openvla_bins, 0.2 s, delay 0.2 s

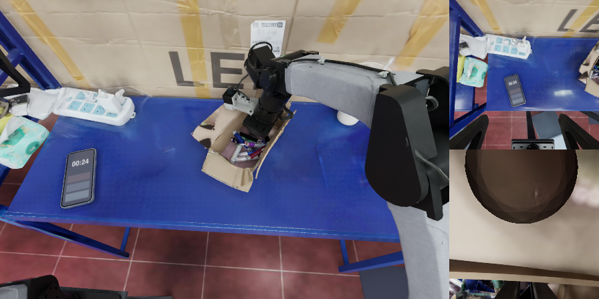R 84 -51 652, -15 39 91, 54 -74 40, 13. L -335 -93 333, 6 4 100, 100 3 -6, 92. Camera 548, -3 -52 -85

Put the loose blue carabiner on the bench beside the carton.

126 118 115 132 127 128 0 128 128 128 128 128 128 255
